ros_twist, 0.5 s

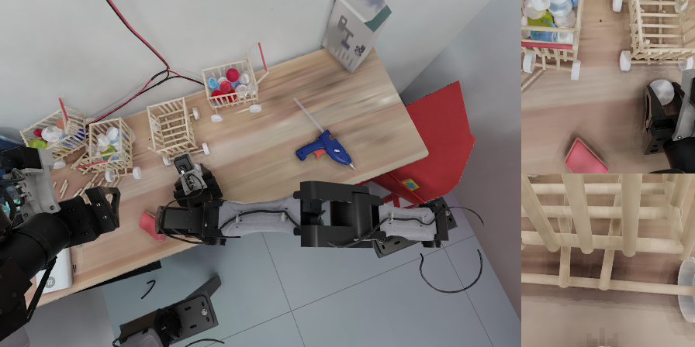R 323 142 16, 84 -1 -54, -1 -100 1, 42. L 261 284 273, 50 -20 -84, -12 -98 16, 87. Camera 104 45 760, 20 -8 -98, -36 -93 0

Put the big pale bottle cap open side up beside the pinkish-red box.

right_twist: {linear: {x: -0.032, y: -0.004, z: 0.072}, angular: {x: 0.00, y: 0.00, z: 0.00}}
right_gripper: {position: 0.033}
left_twist: {linear: {x: 0.000, y: 0.000, z: 0.000}, angular: {x: 0.00, y: 0.00, z: 0.00}}
left_gripper: {position: 0.086}
